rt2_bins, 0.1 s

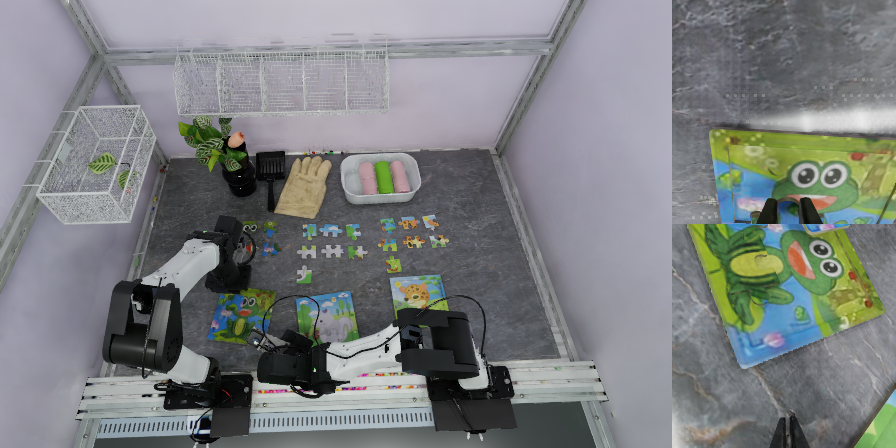R 101 146 40, 55 47 -70, 81 -51 29, 0. L 241 264 47, 0 0 -100, -9 -100 0, 12. Camera -144 12 970, 53 -1 -85, -3 -100 0

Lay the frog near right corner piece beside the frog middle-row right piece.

0 129 119 129 128 128 129 140 138 134 128 128 128 131 255
